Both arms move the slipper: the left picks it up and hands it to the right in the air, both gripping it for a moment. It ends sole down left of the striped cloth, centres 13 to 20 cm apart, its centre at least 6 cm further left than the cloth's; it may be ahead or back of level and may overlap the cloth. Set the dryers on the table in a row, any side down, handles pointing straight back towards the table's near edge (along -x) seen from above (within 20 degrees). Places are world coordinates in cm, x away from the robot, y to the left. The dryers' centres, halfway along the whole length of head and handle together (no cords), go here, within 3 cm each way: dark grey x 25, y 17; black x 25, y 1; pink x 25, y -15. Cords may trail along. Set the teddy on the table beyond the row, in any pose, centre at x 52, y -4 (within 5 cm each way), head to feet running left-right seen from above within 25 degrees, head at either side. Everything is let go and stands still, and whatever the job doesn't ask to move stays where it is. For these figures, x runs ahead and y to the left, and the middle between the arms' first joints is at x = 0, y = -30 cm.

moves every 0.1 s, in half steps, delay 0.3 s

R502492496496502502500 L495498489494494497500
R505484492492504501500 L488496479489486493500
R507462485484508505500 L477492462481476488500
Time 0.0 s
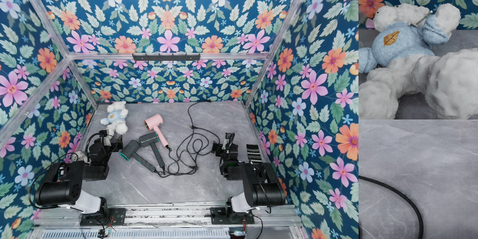C552 R562706374506544590599506490096 L402697375496525597600503503097

R509444485479512506500 L469494449475466484500
R516436479471518507500 L463508440466460481500
R521452466461520508500 L457520438458456478500
R522468454453522510500 L453526438454454478500
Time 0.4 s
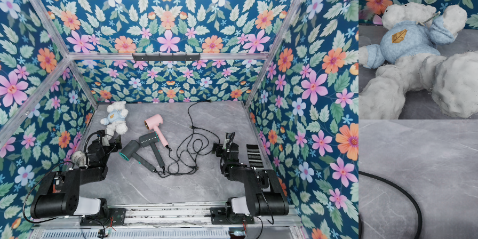C552 R562705373506547588599506490096 L401695373493527596600501507097

R523474446449522509500 L452528435454452478500
R523470444449524509500 L452532431454452478500
R525464442451524510500 L450532429454452478500
R525458442453524508500 L448526429456452478500
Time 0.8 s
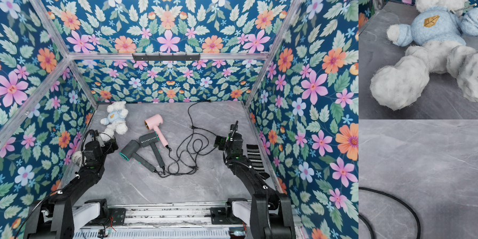C552 R564690372510556582598509482096 L396692365477542588596494528097

R526456440453524508500 L446522429460452478500
R526456440453524508500 L444520429460452478500
R526460440451524508500 L446522429460452480500
R524462438451522508500 L450524431462454480500
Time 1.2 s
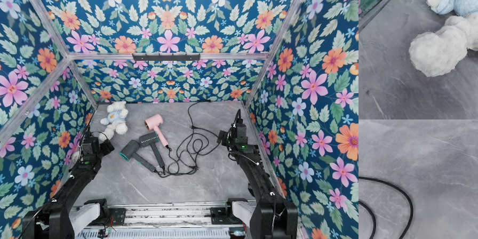C552 R566680368514571569595510471096 L390694357466562571587491549097

R520466440455520506500 L456524436463458483500
R517476443461518505500 L465520445469466485500
R513482447468514503500 L468514455475470490500
R512486455472512503500 L473510461479474492500
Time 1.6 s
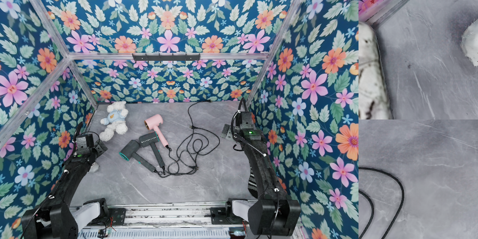C552 R570671364516583554592508461096 L382696349460576551573493568097

R511484463478512502500 L475506466481476492500
R511484471482510502500 L477504470482480494500
R509484473484508501500 L478502474486482495500
R508488479488508501500 L484500478490486497500
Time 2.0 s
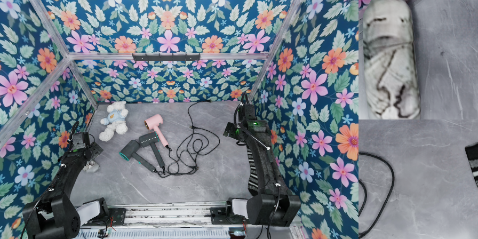C552 R571668360516590541589504455096 L378699343460584536563497577097

R508488481490506501500 L486500481490488497500
R508488481490506501500 L486500483490488497500
R508486483490506501500 L484500482488486497500
R505488486492506499500 L487498485490488497500
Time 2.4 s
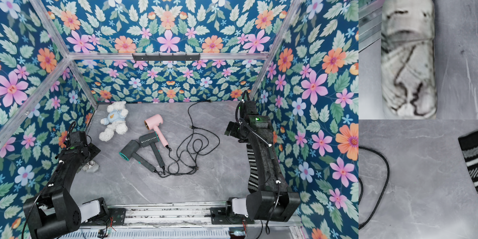C552 R572666358516592536588503453096 L375700341460587528557500582097

R503492488494504499500 L491498487492492499500
R503496488494504499500 L493496489496494500500
R505494490 L495496491496494500500
R505494492 L495496491496494500500
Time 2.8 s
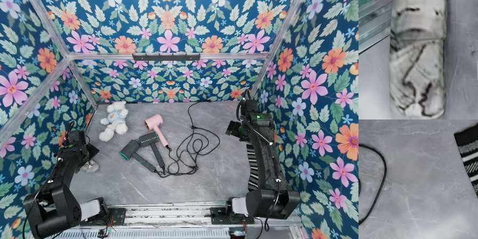C552 R572664357516593533587502451096 L374700340461589523554502584097

R505494494 L495496493
R505494494 L495496493
R505494494 L495494493
R505494494 L495494493
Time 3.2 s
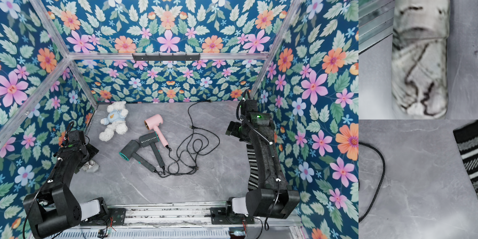C552 R572665356516593532587501451096 L374700339461589522554502584097

R505494492 L495494493
R505492494 L495494493
R505494494 L495496493
R505496494 L496496496
R505496494 L498498496
R505496494 L498500496
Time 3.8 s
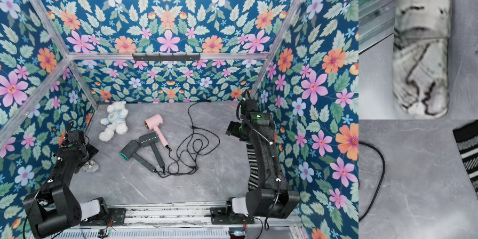C552 R572664356516593532587501451096 L373700339461589522553502585097

R505496494
R504496496
R504496496
R504496496
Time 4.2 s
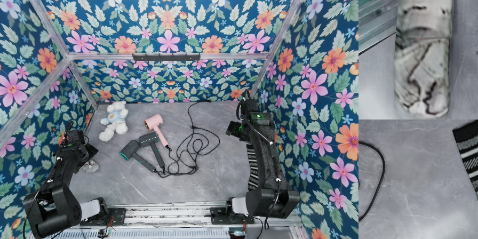C552 R572664356516593532587501451096 L373700339461590521552502585097

R504498496
R504498496
R504498496
R504498496
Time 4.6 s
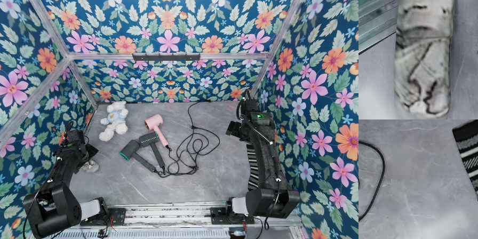C552 R572664356516594531587501451096 L373700338461590521552503585097

R504498496
R504498498
R504498498
hold
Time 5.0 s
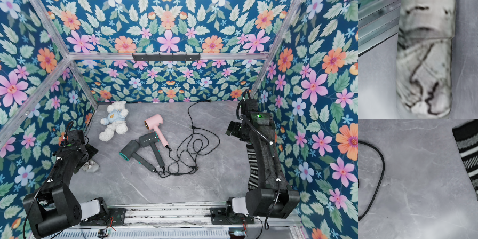C552 R572664356516594531587501451096 L373700338461590520552503586097

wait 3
L493524507500502500500
L487548513500504500500
L484576517502506500500
L485592515502508500500
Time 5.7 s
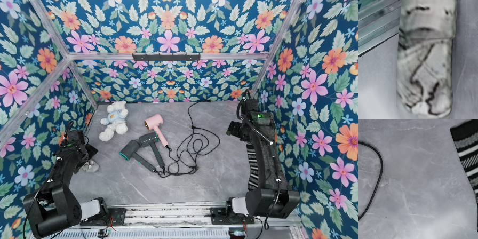C552 R573664355517594531587501450096 L373700338461590520552503586097

L486584519504510500500
L490566523508510503500
L494554524510508503500
L498550518510506501500
